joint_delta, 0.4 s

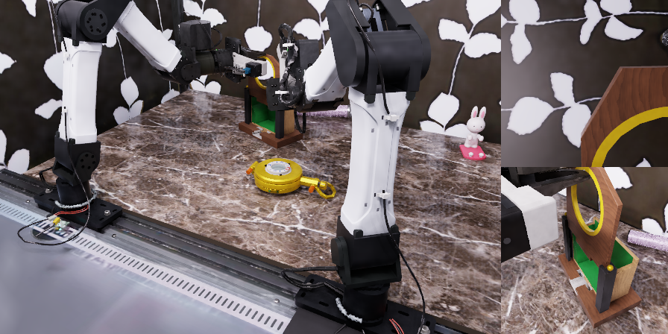R joints 40 95 52 25 -1 -1, 376 16 189, 72 62 -31, 65 -76 1, 30. L joints -12 103 56 46 20 91, 503 138 229, 85 -53 -3, -2 3 -100, 11. Camera -500 -400 527, 76 44 -48, 49 -87 -1

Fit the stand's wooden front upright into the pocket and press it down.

R500500500500500500501 L502482488497501507519
